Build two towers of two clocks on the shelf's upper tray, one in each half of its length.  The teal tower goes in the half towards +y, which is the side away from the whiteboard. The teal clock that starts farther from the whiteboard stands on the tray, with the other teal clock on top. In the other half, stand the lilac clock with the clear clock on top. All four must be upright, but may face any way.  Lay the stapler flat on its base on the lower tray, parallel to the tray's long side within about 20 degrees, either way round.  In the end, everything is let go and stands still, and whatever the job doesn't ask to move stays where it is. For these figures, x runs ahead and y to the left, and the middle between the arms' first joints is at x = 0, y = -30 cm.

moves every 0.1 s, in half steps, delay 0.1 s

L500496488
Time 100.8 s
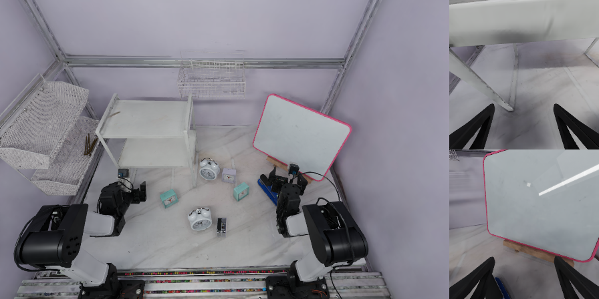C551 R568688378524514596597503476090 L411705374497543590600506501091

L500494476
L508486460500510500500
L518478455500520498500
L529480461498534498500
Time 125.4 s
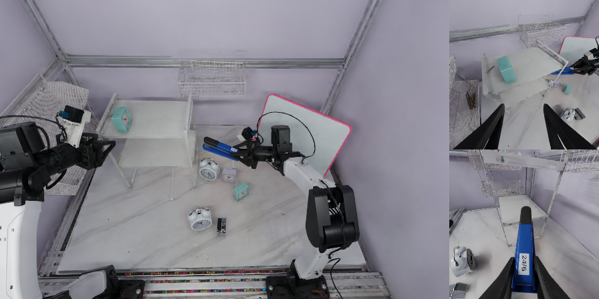C551 R511665383410532530531498595028 L421619355537542583591500459060

R464470503506482501490
R480474501509488503490
R488474500509490503490
R492474501511492504490
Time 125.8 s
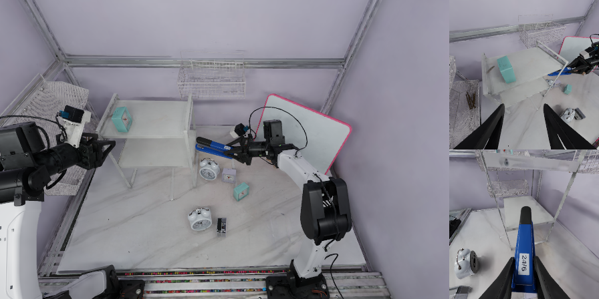C551 R506664384408533523524500597028 L421619355537542583591500459060

R494470503511494504490
R494470503513494504490
R494470503513494504490
R494470503513494504490
R492470503513494504490
R494470503513494504490
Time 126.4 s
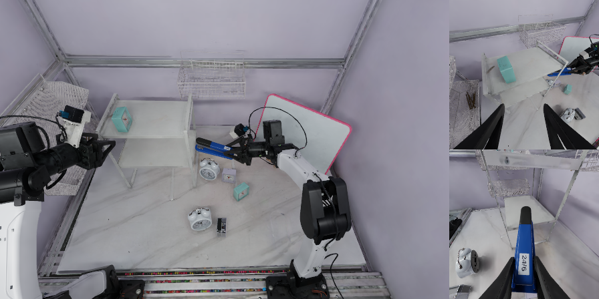C551 R506665384408533522524500597028 L421619355537542583591500459060

R494472503511494504490
R494476503509496505490
R494478503509496503490
R494480503509496503490
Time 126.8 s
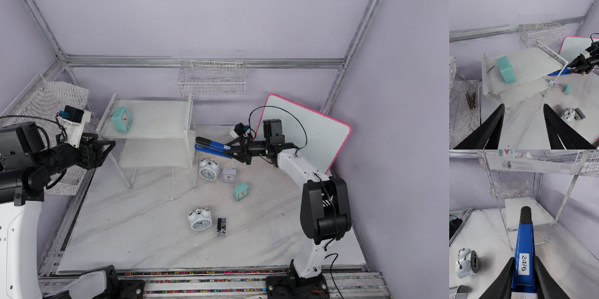C551 R506663384408532522523499597028 L421619355537542583591500459060

R494480503509496503490
R496480503509496503490
R496480503509496503490
R494480503509496503490
R494480503509496503490
R496480503507496503490
R496480503507496503490
R496482503507496503490
R496482503509496503490
R496482503509498503490
R496482503507498503490
R496484503507498503490
R481482511507492503490
R466482517506486501490
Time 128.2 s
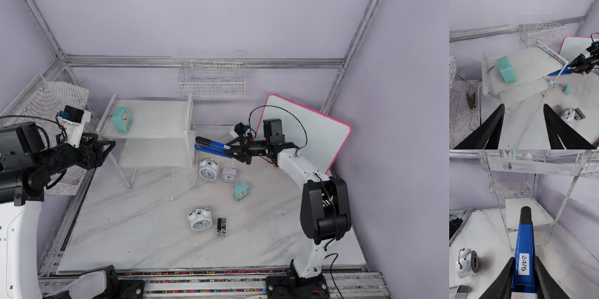C551 R505663384408532522522498597028 L421619355537542583591500459060

R442482529506478499490
R426486529506472499490
R417490527504470499490
R416494523502468498490
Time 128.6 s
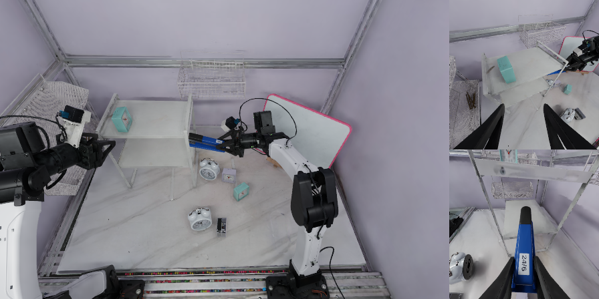C551 R496662390407533514513496599028 L421619355537542583591500459060

R428496517500472498490
R437496511498474500490
R452498501496478501490
R457498498496480501490
